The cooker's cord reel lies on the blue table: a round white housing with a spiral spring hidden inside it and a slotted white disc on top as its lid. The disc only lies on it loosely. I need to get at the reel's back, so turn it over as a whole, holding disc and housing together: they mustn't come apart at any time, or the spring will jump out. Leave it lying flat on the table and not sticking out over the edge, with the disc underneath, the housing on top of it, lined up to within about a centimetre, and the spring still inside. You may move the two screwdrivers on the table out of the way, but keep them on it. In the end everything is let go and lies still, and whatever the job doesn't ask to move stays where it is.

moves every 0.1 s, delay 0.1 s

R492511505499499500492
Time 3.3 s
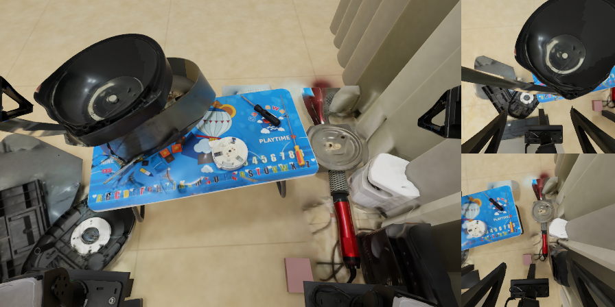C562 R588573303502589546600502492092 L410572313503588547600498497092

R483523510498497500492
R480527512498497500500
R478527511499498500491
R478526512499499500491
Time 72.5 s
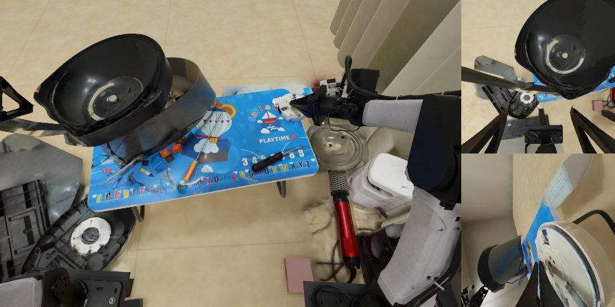C562 R547637368424542550533591474000 L410572313503588547600498497092

R482498496500496500500
R482498496500496500500
R485498496500497500526
R488498497500498500526
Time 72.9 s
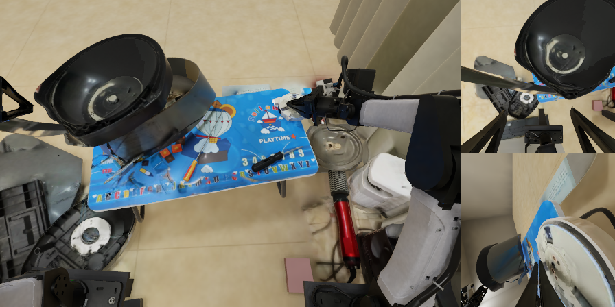C562 R545638368423542548534591475004 L410572313503588547600498497092

R490498497500498500517
R491500497
R491500497
R491500497
R492500497
R491500497
R491500497
R491500497
R491500497
R491500497
R492500497
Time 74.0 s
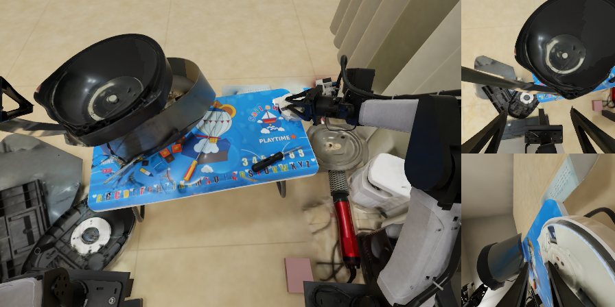C562 R544637368423541548534591476025 L410572313503588547600498497092

R493500497
R495501498
R495500498
R496500498
R496500498
R496500498
R496500498
R496500498
R496500498
R497500498
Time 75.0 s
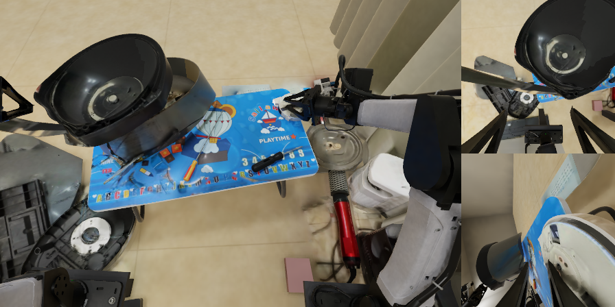C562 R543637368422541547534591476025 L410572313503588547600498497092

R498500498
hold
hold
hold
R500500499500500500505
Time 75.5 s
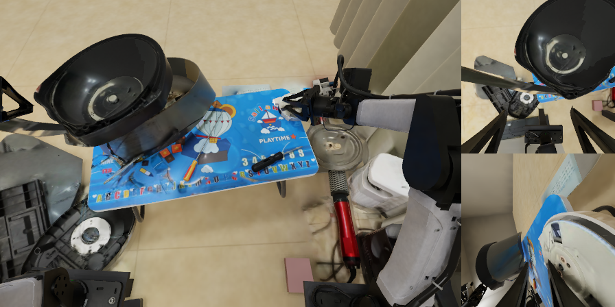C562 R542637368422542547534591476025 L410572313503588547600498497092

R500500499500500500505
hold
R501502499
R501502499
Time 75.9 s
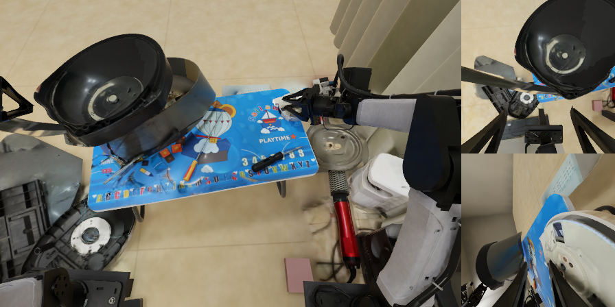C562 R542636368422542547534591476030 L410572313503588547600498497092

R501502499
R502502500
R504502500
R505502501500502500500
R507502502
R506502501
R506502501
R506502501
R506502501
R506502501
R506502501
R506502501
R505502501
R503502500
R502502500
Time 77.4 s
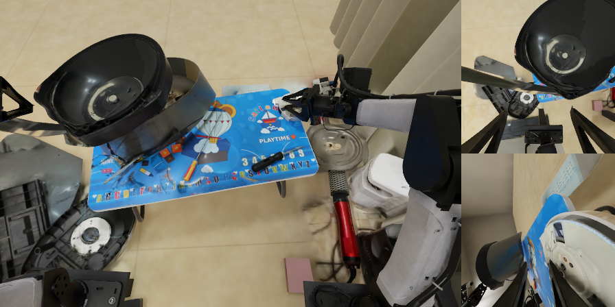C562 R542636368422541547534591476030 L410572313503588547600498497092

R502502500
R503502500
R503502500
R503502500
R502502500
R502501500
R502501500
R502502500
R504502501
R505501501500501499500
R506501502
R508501503500502499500
R508501502
R507501502
R507501502
R507501502
R507501502
R507501502
R507501502
R507501502
R506501502
R505501502
R503501501
R502501501
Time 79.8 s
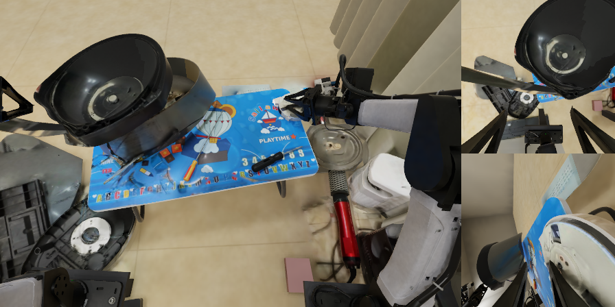C562 R544636368423541548534591476030 L410572313503588547600498497092

R501501501
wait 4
R500501501500501499492
R500501501500500499492
R499500500501500500484
R498498500501499501487
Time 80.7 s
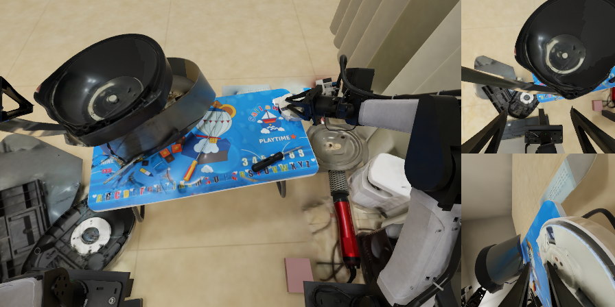C562 R545638368425544550536590474016 L410572313503588547600498497092

R496497499501498502493
R493493499502497503500
R492493499502496503500
R492493499502496503500
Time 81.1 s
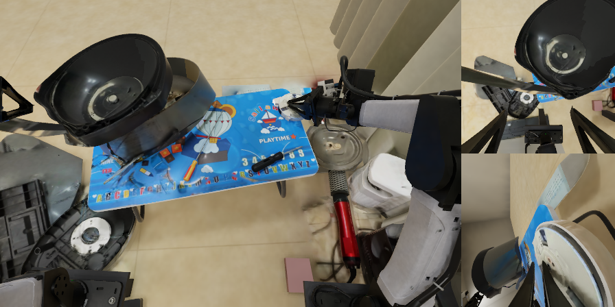C562 R546639369427545551536589473009 L410572313503588547600498497092

R492493499502496503500
R487493498502495503500
R483493497502494503500
R483493497502494503500
R481493496502494503500
R480493496502493503500
R477493495502493503500
R477493495502493503536
R478493495502493503536
R480499494500494503519
R483507493498495502500
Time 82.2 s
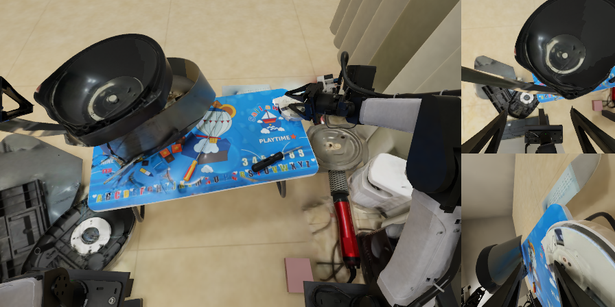C562 R545635369425542551536591478044 L410572313503588547600498497092

R483507493498495502500
R483507493498495502500
R485507493498496502500
R486507494498496502500
R488507495498496502500
R489507495498497502500
R491507496498497501500
R492507496498498501500
R492507496498498501500
R492507496498497501500
R491507496498497501500
R491507497499498501500
R492507496499498501500
R492507496498498501500
R492508496498497501500
R492507496498498501500
R491507496498498501500
R491507496498497501500
R492507496498498501500
R492507496498498501500
R492507496498497501500
R494507497499498501500
R496507498
R498507499499499501500
R500507500499500500500
R501507501
R503507501500501500500
R504507502
R505507502500502500500
R504507502
R504508501
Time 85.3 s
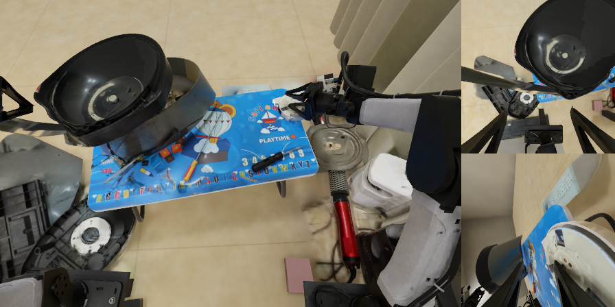C562 R545635370425542551536591478044 L410572313503588547600498497092

R504508501
R504508501
R504508501
R503508501
R504508501
R503508500
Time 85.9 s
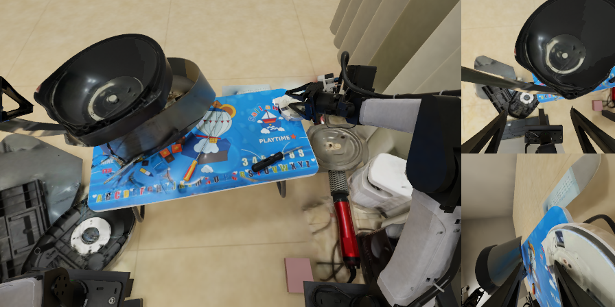C562 R545635370426542552536591479044 L410572313503588547600498497092

R503508500
R503508500
R503508499
R503508499
R503508500
R503507500498500500492
R503507500498500500492
R502506500499500501484
R501504500500499501484
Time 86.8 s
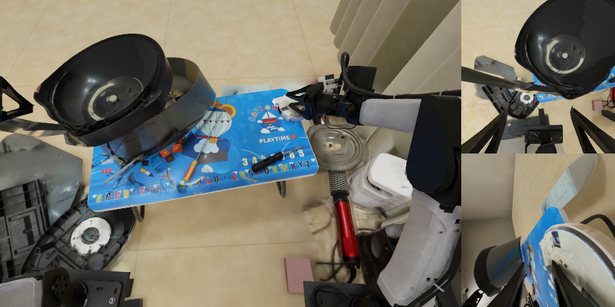C562 R546636370427544553537590477031 L410572313503588547600498497092

R500502500500499501484
R498499500500498502485
R497497499501498502490
R496496499501497503500
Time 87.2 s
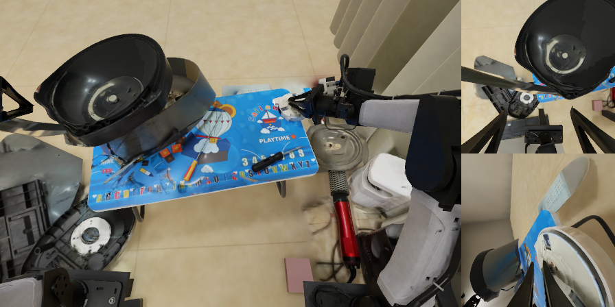C562 R547638370429545553538589475009 L410572313503588547600498497092

R496494499501497503500
R496494499502497503500
R496494499502497503500
R495479499501497503500
R494464499502497503500
R481458497501497501500
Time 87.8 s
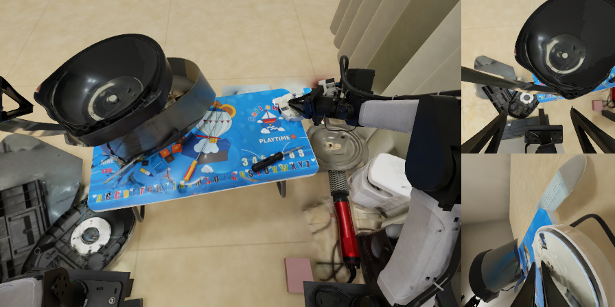C562 R547639369429547552538588471006 L410572313503588547600498497092

R469453496501496500500
R462453497502496499500
R456454498504495500500
R463456502506496501500
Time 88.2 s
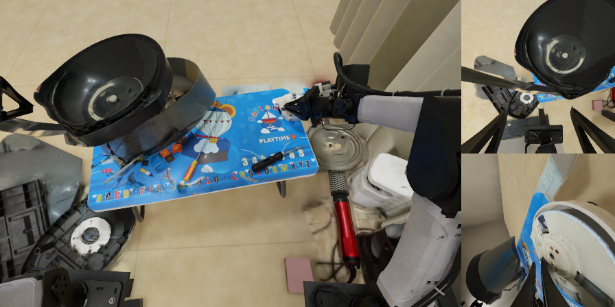C562 R540637364430555546541583463006 L410572313503588547600498497092

R475465505506498502505
R484472506507498503505
R486476506507498503500
R486477504506497503500
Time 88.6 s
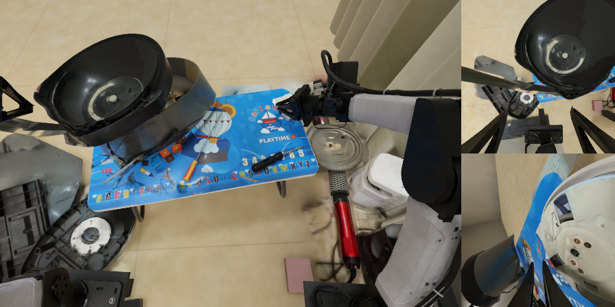C562 R537637365432556547543583464010 L410572313503588547600498497092

R485482502505496504500
R485484501505496504500
R485488500504496504500
R485492498503496504500
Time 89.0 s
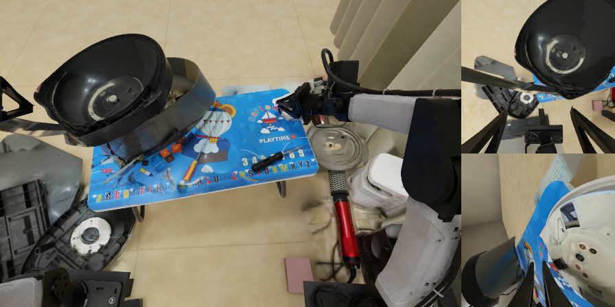C562 R537636366432555549543583465010 L410572313503588547600498497092

R485495498502496504500
R485496497502495504500
R485495497501495504500
R485495497501495504500
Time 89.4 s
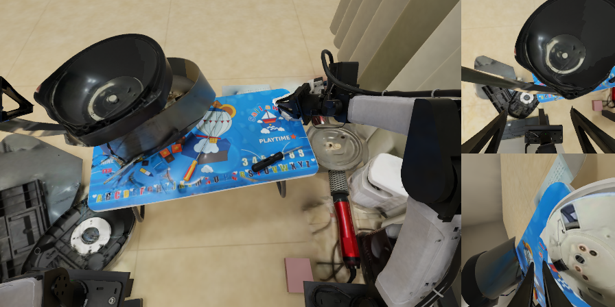C562 R537637366432554550543584466010 L410572313503588547600498497092

R485494497501495504500
R485493497501495504500
R485493497501495504500
R485493497501495504500
R485493497501495504500
R485493497501495504500
R487493498501496504500
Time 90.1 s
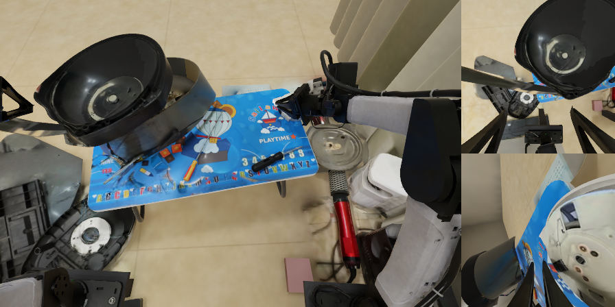C562 R537637366432554549543584466010 L410572313503588547600498497092

R491494499501497503500
R495495501501498502500
R497496501
R498496502
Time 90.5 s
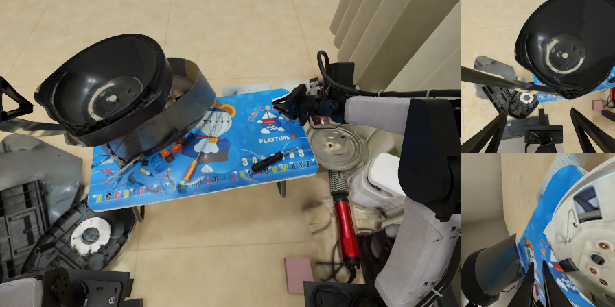C562 R534636365430553547542585467010 L410572313503588547600498497092

R498495502
R498495502
R498495502
R498495502
R498495502
R499495502
R499495502
R499496503
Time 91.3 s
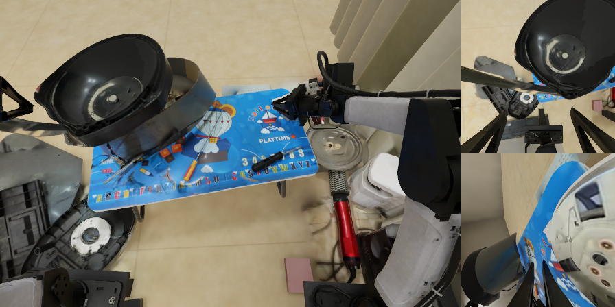C562 R534636365429553547541585467010 L410572313503588547600498497092

R499496503
R500496503502500501529
R500496503502500501529
R500497502501500500514
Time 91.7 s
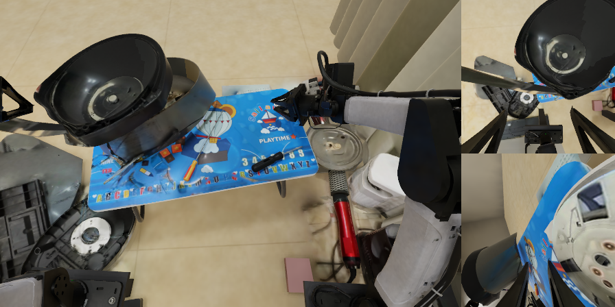C562 R534636366429552547541586469039 L410572313503588547600498497092

R500498501
R500498501
R500498501
R502499501
R503500500499501500500
R504500501
R505500501
R506499502
R508499502499502500500
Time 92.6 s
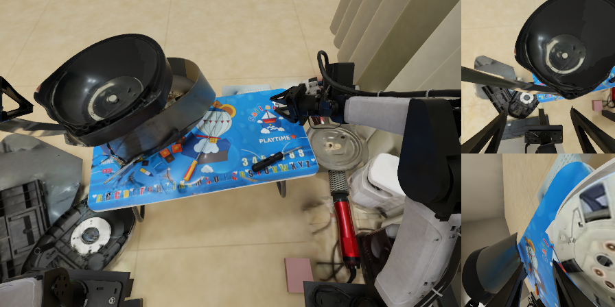C562 R534636365428552547541585468039 L410572313503588547600498497092

R509498503
R509498504
R508498503
R507498504
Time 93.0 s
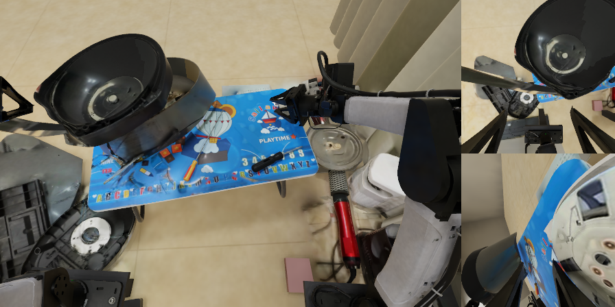C562 R534636365428552546541585468039 L410572313503588547600498497092

R507497504
R507497504
R507497504
R507497504
R507497504
R507497504
R507497504
R507497504
R507497504
R506498503
R503499502
